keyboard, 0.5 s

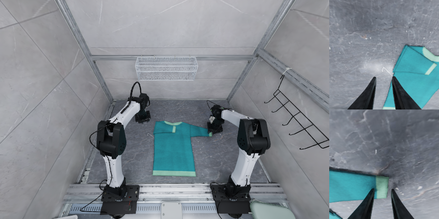R 361 782 423, 0 100 -2, 99 0 -14, 34. L -141 690 460, 4 99 13, 97 -7 22, 33. Camera 799, 0 77 64, 100 0 0

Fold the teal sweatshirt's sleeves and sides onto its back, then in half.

R> r8 w4
